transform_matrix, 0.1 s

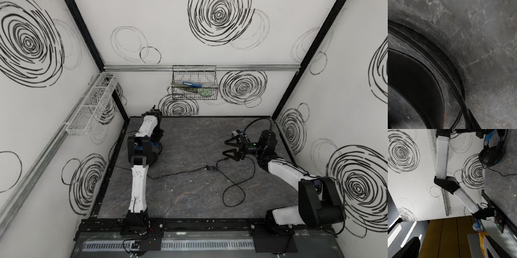R 282 -92 271, 3 100 -1, -11 0 -99, 74. L 490 309 35, 0 15 -99, 90 -44 -6, 25. Camera -131 59 899, 65 0 -76, -1 -100 0
right matrix: 0.993 -0.111 0.033 0.282 -0.034 -0.005 0.999 -0.092 -0.111 -0.994 -0.008 0.271; gripper: 0.074
left matrix: 0.441 0.897 0.002 0.490 0.888 -0.437 0.145 0.309 0.131 -0.062 -0.989 0.035; gripper: 0.025

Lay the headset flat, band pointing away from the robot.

left matrix: 0.443 0.894 -0.067 0.475 0.889 -0.429 0.156 0.314 0.111 -0.129 -0.985 0.028; gripper: 0.000
